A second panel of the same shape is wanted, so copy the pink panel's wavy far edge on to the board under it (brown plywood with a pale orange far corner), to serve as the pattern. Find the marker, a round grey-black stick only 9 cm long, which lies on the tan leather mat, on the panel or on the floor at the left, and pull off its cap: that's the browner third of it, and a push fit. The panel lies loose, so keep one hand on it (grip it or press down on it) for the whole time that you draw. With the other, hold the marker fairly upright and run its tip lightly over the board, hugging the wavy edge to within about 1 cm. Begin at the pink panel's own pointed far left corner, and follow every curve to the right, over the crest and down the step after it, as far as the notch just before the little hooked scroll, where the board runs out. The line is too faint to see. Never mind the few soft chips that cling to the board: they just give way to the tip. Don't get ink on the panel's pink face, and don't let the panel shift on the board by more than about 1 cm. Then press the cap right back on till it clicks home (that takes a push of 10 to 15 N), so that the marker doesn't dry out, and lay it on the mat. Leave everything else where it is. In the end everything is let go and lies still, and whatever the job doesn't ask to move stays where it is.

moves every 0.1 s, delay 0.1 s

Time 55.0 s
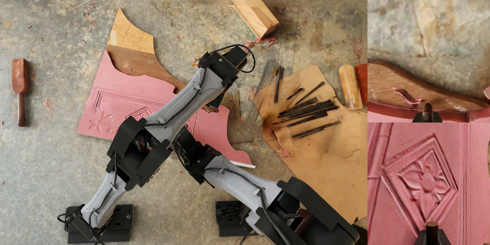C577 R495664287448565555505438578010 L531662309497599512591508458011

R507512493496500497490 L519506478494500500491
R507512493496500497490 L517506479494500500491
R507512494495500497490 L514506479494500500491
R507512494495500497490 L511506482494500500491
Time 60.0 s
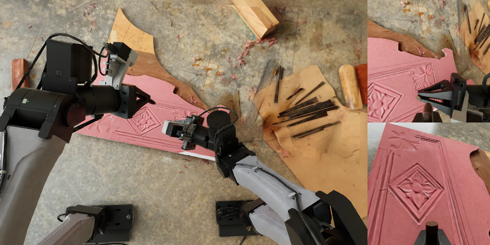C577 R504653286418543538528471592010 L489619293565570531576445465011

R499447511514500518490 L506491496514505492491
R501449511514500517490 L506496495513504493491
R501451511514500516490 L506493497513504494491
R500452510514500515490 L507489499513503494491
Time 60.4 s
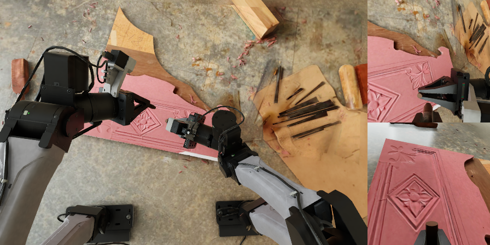C577 R504650286415537538530474592010 L490622291567567531574444462011

R500454510514500514490 L506489499512502494491
R501456509513500513490 L506490497511502494491
R502458509513500513490 L507490496511502494491
R502461508513500511490 L507488497511503494491
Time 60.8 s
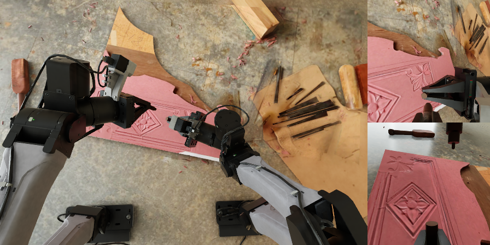C577 R505647287413531539532476592010 L490624291568566532573443462011

R501463507513500509490 L506486499511503494491
R500465507513500508490 L506484500510502495491
R500466508513500508490 L505485500510502495491
R500466508513501507490 L504485499510502496491
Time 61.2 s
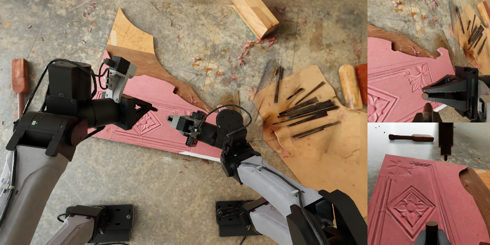C577 R505646287412529538532477592010 L491624291569564533572443461011

R501467508513501507490 L504486499510502496491
R501470507512501506490 L504486500508502496491
R500472506511500506490 L503490502506502497491
R499477504509500504490 L502496502503501499491
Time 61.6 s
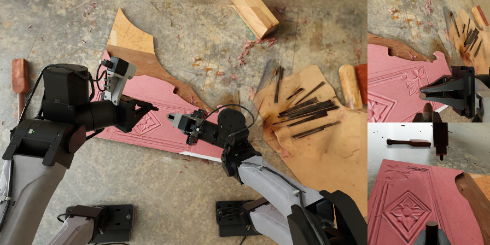C577 R505642289412524540534474590010 L491621290571560537570444456011

R499484502507500503490
R499491502504500501490
R500496501
hold
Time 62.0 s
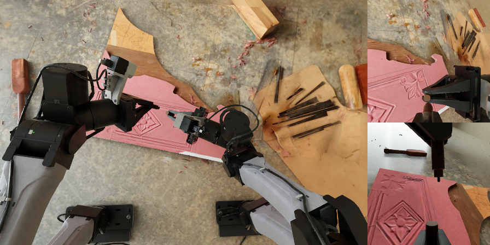C577 R505638289411519541534469589010 L492620291572559537569444455011

hold
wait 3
L500504499
L501507498
L501509497
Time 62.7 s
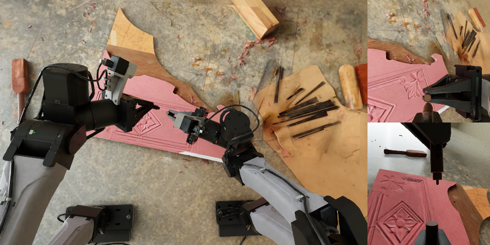C577 R505637289411519541534469589010 L492622290572559536569444455011

L501507498
L501503501
L501501503
L502501504
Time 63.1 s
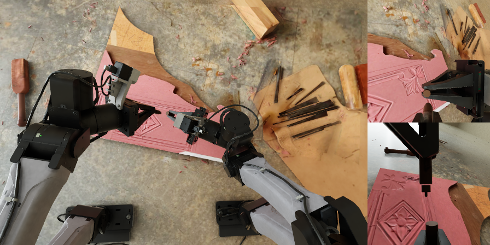C577 R505638289411520541534470589010 L493624288573559535568443454011

L502503504
L500502504
L499501505
L498499505
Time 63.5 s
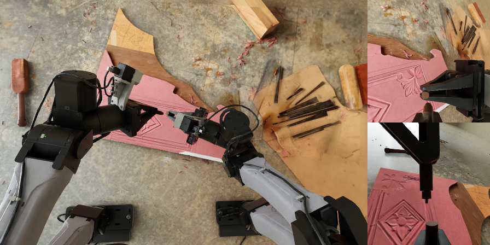C577 R505638289411520541534470589010 L494625288573559535568443454011

L498499505
L498500504
L498500504
L498500503
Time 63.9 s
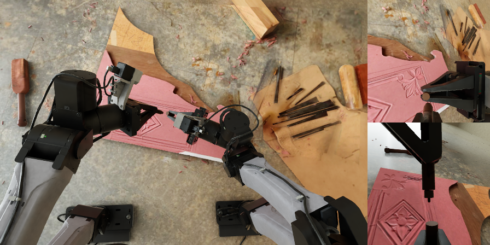C577 R505638289411520541534470589010 L494625289572559536569444454011

L498500502
hold
hold
hold
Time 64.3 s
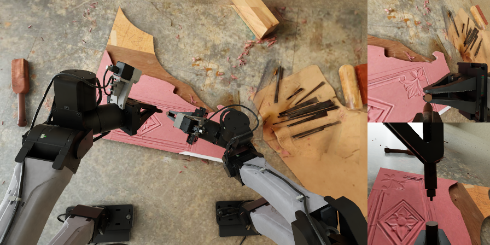C577 R505638289411520541534470589010 L494625289571559537570444455011

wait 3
L501502500
L503504500
L504505500
L505504500
L505504501
L505505500
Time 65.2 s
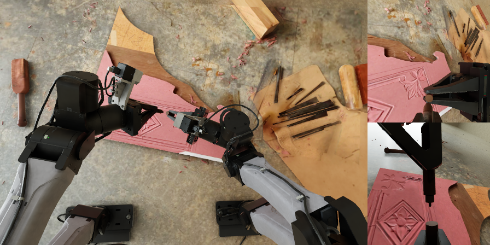C577 R505638289411520541534470589010 L494626289572559537570444455011

L506507500
L507509500
L506508500
L506508500
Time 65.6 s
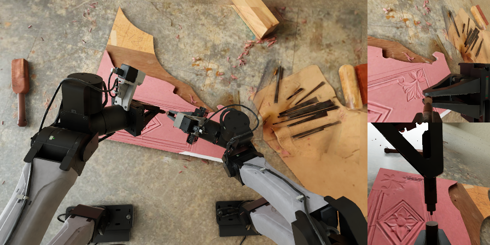C577 R505638289411520541534469589010 L496627289572559538570445454011

L506509500
L507509500
L505507500
L504506500
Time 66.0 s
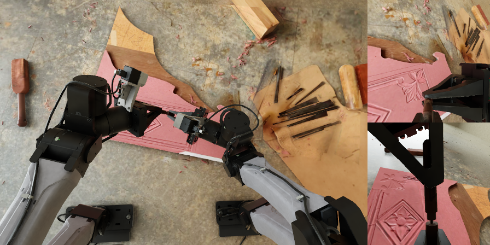C577 R505638289411520541534469589010 L497628290571559538570445454011

L503506500
L503505500
L503506500
L503506500
L503505500
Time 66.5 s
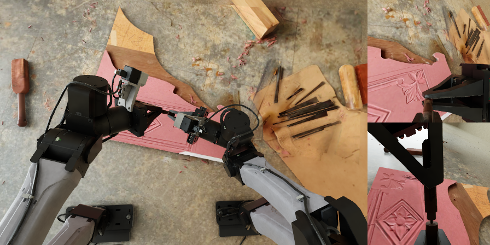C577 R505638289411520541534469589010 L497628290571559538570445454011

L503505499
L503505499
L502505499
L501505498
